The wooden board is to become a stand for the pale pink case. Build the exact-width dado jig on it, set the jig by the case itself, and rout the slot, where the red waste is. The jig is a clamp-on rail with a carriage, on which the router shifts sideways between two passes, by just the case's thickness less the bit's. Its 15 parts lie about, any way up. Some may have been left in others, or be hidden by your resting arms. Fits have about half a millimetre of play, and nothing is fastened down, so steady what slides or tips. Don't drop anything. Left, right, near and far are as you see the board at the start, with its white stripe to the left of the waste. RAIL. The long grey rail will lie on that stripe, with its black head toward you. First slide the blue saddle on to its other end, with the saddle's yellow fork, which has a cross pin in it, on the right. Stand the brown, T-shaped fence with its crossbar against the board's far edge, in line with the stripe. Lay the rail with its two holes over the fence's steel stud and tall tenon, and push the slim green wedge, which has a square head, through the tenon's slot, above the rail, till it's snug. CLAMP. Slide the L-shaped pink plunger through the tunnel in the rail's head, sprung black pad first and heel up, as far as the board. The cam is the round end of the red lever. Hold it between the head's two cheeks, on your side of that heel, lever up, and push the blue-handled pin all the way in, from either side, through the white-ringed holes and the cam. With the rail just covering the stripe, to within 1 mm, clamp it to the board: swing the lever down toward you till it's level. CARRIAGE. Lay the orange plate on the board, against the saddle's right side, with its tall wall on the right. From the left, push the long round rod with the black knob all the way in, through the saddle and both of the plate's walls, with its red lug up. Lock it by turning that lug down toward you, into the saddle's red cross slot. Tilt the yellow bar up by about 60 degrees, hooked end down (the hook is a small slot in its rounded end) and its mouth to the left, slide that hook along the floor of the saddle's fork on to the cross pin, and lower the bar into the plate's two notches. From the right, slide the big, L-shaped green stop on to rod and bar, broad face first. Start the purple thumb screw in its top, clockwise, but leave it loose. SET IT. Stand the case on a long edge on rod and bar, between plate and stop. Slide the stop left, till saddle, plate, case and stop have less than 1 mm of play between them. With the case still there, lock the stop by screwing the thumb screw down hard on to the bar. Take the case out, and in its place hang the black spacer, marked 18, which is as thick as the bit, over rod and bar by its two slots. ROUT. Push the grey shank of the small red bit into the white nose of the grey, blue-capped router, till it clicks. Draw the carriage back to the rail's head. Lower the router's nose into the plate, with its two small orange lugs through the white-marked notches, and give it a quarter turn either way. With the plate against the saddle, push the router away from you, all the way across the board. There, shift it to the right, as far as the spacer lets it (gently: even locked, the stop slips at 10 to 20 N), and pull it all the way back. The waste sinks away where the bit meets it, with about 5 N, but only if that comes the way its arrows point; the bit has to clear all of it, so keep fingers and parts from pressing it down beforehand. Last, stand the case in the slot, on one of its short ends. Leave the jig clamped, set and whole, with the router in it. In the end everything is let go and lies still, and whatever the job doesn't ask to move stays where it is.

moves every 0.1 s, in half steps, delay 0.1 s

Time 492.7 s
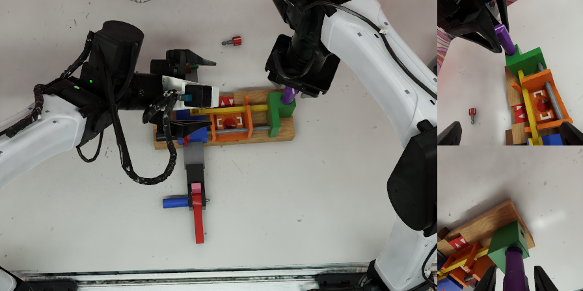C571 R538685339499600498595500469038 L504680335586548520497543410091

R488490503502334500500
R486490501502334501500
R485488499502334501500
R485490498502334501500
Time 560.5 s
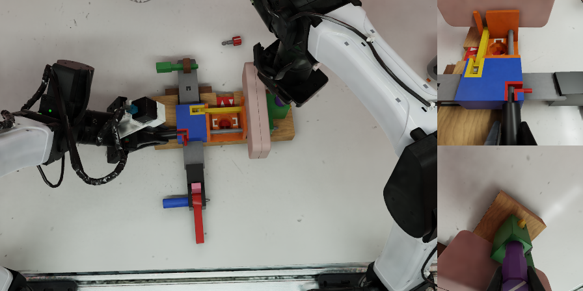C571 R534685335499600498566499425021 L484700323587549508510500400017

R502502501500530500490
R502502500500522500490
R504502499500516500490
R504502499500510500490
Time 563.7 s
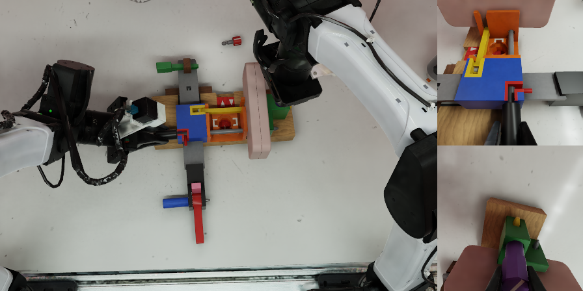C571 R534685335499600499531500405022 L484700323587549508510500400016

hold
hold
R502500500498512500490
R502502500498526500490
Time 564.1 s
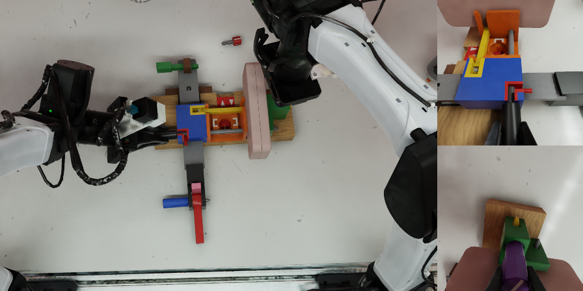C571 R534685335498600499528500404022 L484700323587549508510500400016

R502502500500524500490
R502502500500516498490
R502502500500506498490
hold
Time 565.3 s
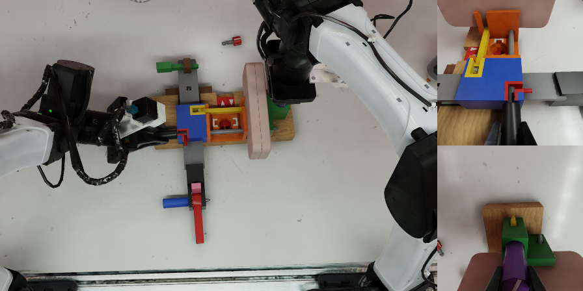C571 R534685335498600500505500400022 L484700323587549508510500400016

hold
hold
hold
hold
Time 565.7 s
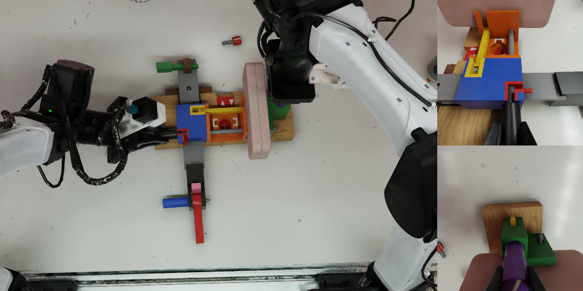C571 R534685335498600500502500400022 L484700323587549508510500400016

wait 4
R501502498498504499490
R501502498498512499490
R501502498498510499490
R501502498498510499490
R501502498498510499490
R501502498498510499490
R501502498498510499490
R501502498498504499514
R501502498498500499513
R501502498498498499511
R495502495498490500500
R490484492496486501500
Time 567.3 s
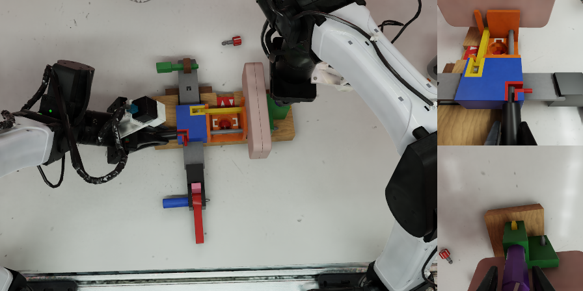C571 R535685336500600501495501400034 L484700323587549508510498401016

R489466490497484503500
R487442489497482503519
R486430485497482503519
R485442463505456495511
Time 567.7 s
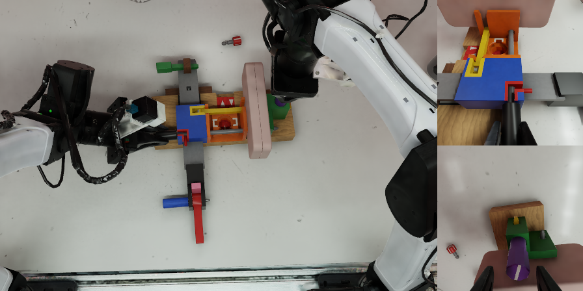C571 R535679337499600503494503400047 L484700323587549508510498401016

R483460440511430487500
R482476428519406479500
R476480434527392477500
R474488453533388475500
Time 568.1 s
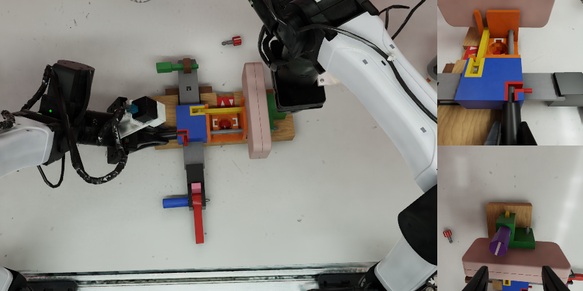C571 R535673329505599510516509402053 L484700323587549508510498401016

R473496465536386473500
R472500472537386468500
R469498475541386465500
R467496475543388465500
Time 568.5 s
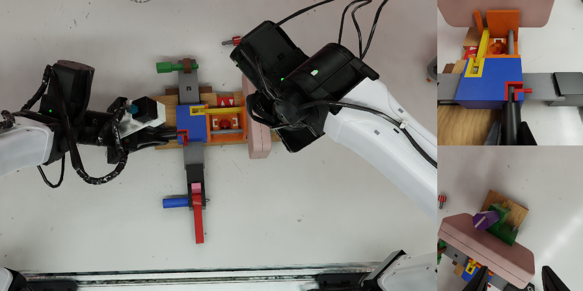C571 R534673321508596526554518418053 L484700323587549508510499400016

R465496476544390462500
R463498476548392459500
R461500477549394457500
R458514479551402455500
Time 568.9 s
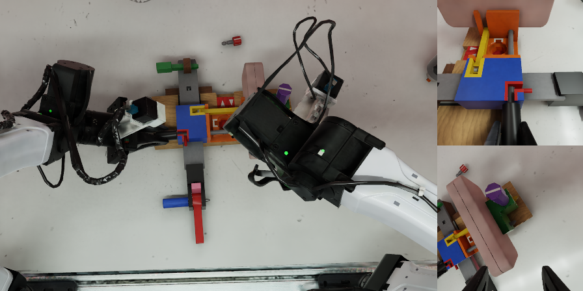C571 R532674313505586550591517461053 L484700323587549508510499400016

R453526485551410455500
R456516498537434468500
R463500509526456479500
R465480515517470492500
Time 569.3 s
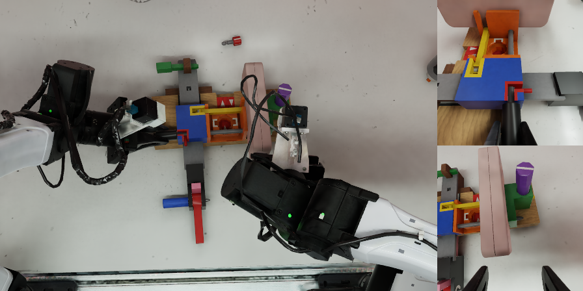C571 R529680309499575566600504497053 L484700323587549508510499400017

R471482509511476493500
R478490503506478492500
R480494501504480491500
R484496500502482491500
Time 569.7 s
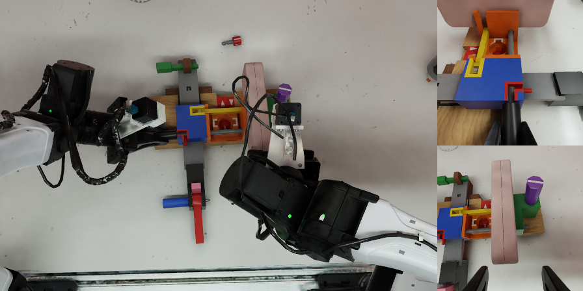C571 R527678311497572569600503501053 L484700323587549508510499400017

R487498497502486491500
R491500496501490494500
R495500497499492496500
hold
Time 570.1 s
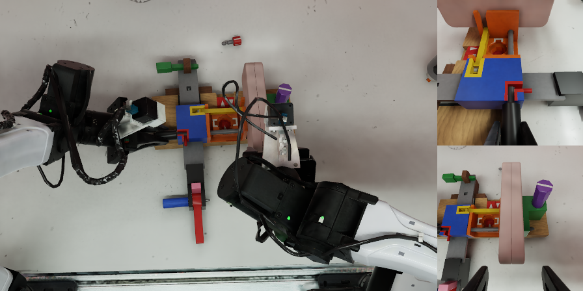C571 R525678311494571570600501507053 L484700323587549508510499400017

hold
hold
hold
R499512511498502500500
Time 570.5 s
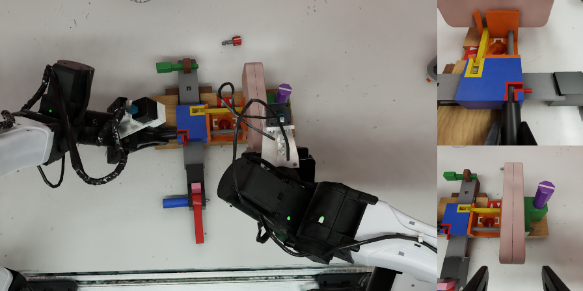C571 R525678311494571570600499509053 L484700323587549508510499400017

R495522520498504500500
R492532527
R492540527
R493536522
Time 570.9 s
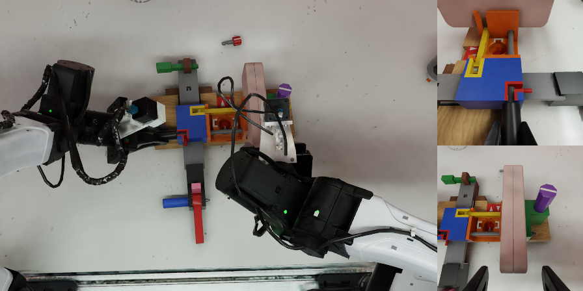C571 R524678313495571570600500508053 L484700323587549508510499400017

R492528518
R492524516
R494524516
R496526516
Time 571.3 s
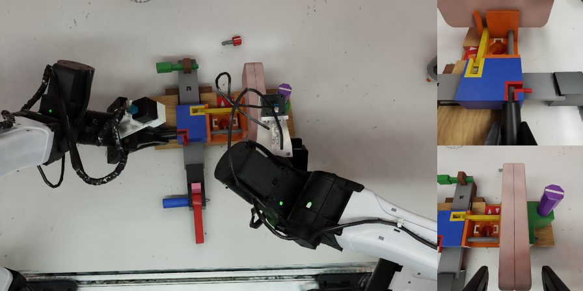C571 R524682316495571570600500507053 L484700323587549508510499400017

R497526513
R497524511
R498520507
R497516503
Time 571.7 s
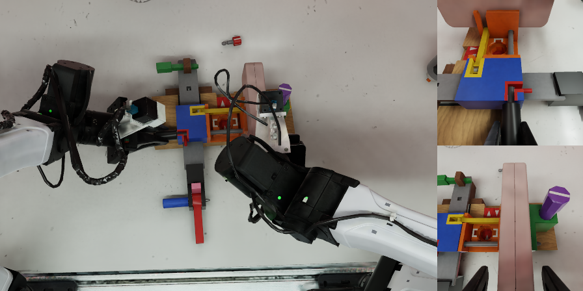C571 R523684318495571570600500507053 L484700323587549508510499400017

R498514500
R500516500
R502516500
R502516500
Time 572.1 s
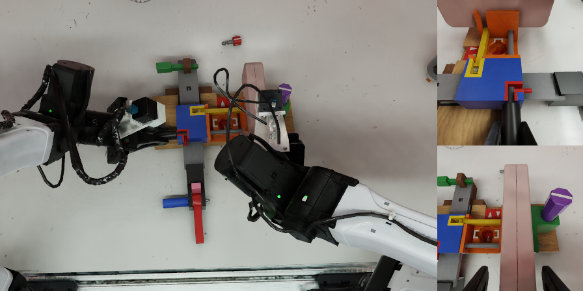C571 R523684319494571571600500508053 L484700323587549508510499400017

R502514500
R500508500
hold
hold
